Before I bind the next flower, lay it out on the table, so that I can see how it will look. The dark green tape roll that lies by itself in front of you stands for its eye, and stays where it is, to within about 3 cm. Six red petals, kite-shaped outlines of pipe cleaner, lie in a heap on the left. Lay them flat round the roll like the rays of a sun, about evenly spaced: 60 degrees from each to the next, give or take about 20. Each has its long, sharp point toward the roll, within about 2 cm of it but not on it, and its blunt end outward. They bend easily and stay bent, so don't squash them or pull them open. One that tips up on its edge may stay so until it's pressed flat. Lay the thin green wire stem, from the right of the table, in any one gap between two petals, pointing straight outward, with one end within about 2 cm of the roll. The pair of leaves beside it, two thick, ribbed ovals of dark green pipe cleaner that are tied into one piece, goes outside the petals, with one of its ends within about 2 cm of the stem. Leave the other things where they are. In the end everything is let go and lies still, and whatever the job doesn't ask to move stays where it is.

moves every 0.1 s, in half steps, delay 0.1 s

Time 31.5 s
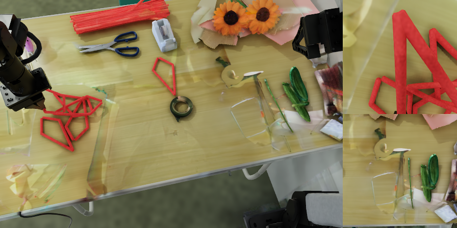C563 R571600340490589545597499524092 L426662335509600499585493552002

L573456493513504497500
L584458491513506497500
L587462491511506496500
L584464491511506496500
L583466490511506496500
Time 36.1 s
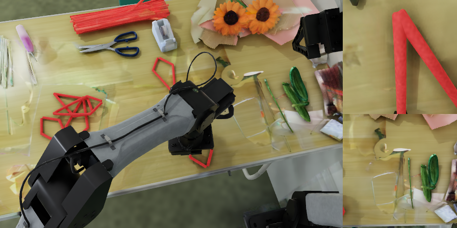C563 R571600340490589545597499524092 L519673311508600501600492506002

L502504507
L502500507
L502500504
hold
hold
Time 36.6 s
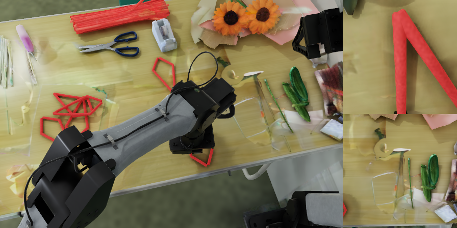C563 R571600340490589545597499524092 L519674312507600502600493506002

hold
L499500502497500500526
L500500500497500500526
L498502499498500499513
L497502497
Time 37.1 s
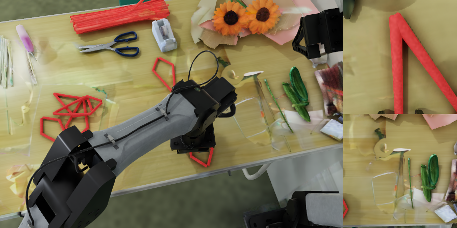C563 R571600340490589545597499524092 L520674312508600502599492506027

L494502495
L494502495
L498484499501500498500
L500464500504500495500
L503432505509500489500
L508400509515500484500
L507364511522500476500
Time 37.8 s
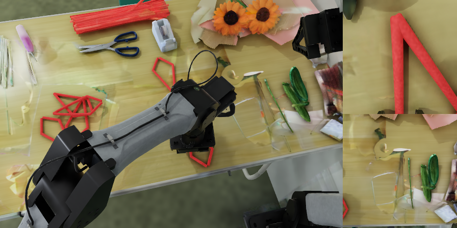C563 R571600340490589545597499524092 L520673313509600503599491507027

L505342512526500472500
L475360515527512476495
L449390521528522482495
L428424521526532490500
L424444520525536492500
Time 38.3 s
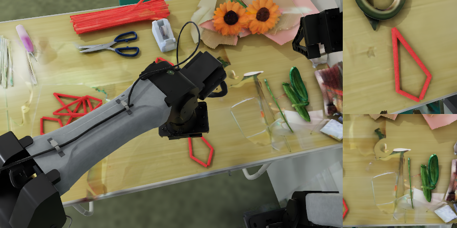C563 R571600340490589545597499524092 L514652316521597515598479502023

L435452514523538493500
L436450512523540493500
L436448512525542495500
L430448516526542493500
L429450517526544493500
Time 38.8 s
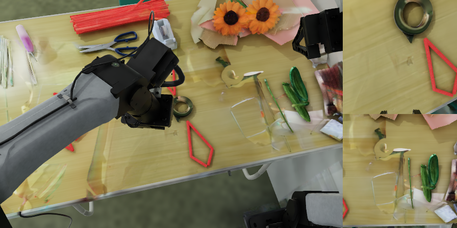C563 R571600340490589545597499524092 L497648320525594521596478483023

L429454514526544493500
L433458512528546494500
L433464512529546493500
L435468514529548493500
L436472512528546494500
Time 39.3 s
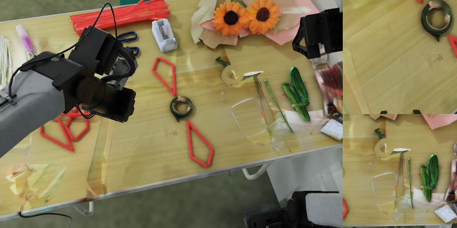C563 R571600340490589545597499524092 L479646325532591527590479462023

L437476513529548493500
L439478512529548493500
L439478512531548494500
L440480513532548493500
L442482514533550494500
